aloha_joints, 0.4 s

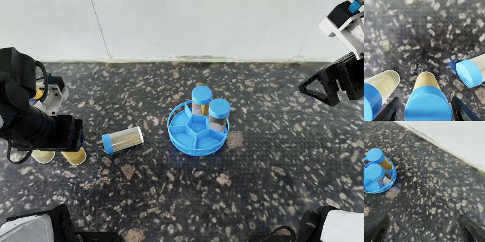R joints -27 72 64 -60 -36 -55, 285 -264 197, 54 39 -75, 58 -82 -1, 94. L joints 12 58 38 -51 3 11, 205 265 79, 31 2 -95, 1 -100 -2, 71. Camera -78 -1 547, 59 2 -81, 2 -100 -1
[0.207, 1.013, 0.659, -0.899, 0.046, 0.193, 0.75, -0.479, 1.252, 1.119, -1.054, -0.627, -0.965, 1.00]

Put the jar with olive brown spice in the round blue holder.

[0.205, 1.003, 0.661, -0.898, 0.067, 0.193, 0.12, -0.479, 1.252, 1.119, -1.054, -0.627, -0.965, 1.00]
